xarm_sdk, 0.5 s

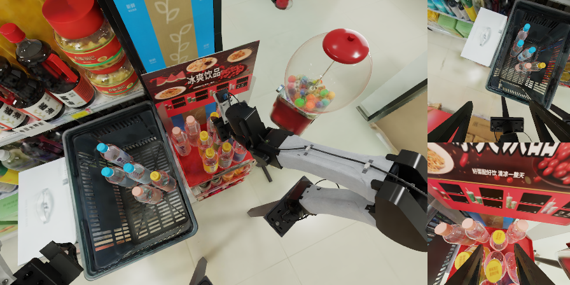R 368 -221 257, 82 -13 -55, -16 -99 0, 50. L 276 280 424, 44 2 -90, 3 -100 0, 92. Camera 140 3 830, 28 -24 -93, -66 -75 0
right.set_servo_cartesian([368.1, -221.0, 257.0, 179.9, -56.5, -9.0])
right.set_gripper_position(458)
left.set_servo_cartesian([276.2, 280.3, 423.6, -179.9, -26.0, 1.8])
left.set_gripper_position(850)

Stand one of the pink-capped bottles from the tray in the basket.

right.set_servo_cartesian([365.8, -267.1, 248.2, 180.4, -57.3, -17.3])
right.set_gripper_position(457)
left.set_servo_cartesian([276.2, 280.2, 423.9, -179.9, -26.1, 1.8])
